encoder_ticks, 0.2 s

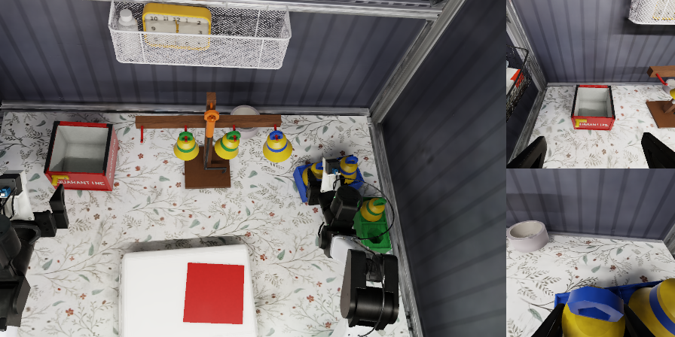R joints -10 111 48 43 -13 -7, 505 -347 99, 94 7 -33, 8 -100 3, 53. L joints -1 60 63 -24 -1 1, 357 305 337, 93 0 -35, 0 -100 0, 92. Camera 2 -2 1205, 42 -13 -90, -6 -99 12
1937,3307,2599,2532,1904,1972,53,2041,2729,2767,1774,2035,2064,92

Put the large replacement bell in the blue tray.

1939,3308,2598,2528,1904,1974,11,2041,2729,2767,1774,2035,2064,92
